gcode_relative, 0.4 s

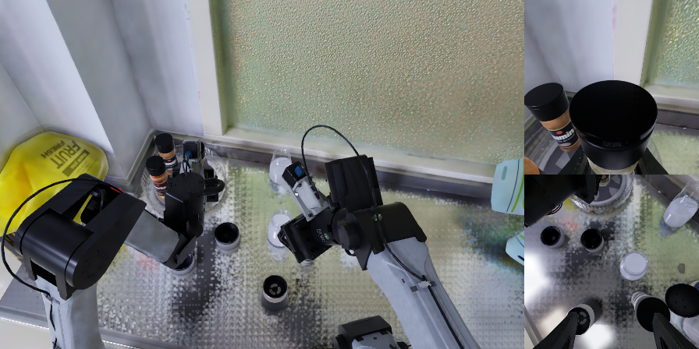R 211 -144 166, 47 39 -79, 54 -84 -10, 69. L 428 45 101, 98 -6 -21, -7 -100 -4, 37. Camera -139 -46 805, 60 -6 -80, -10 -100 0

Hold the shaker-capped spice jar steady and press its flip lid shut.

T1 G91 G1 X-24.5 Y-31.1 Z-22.4 A-3.2 B-0.5 C-7.1 S69.9
T2 G91 G1 X7.9 Y-2.5 Z-2.0 A0.2 B0.4 C5.1 S0.0
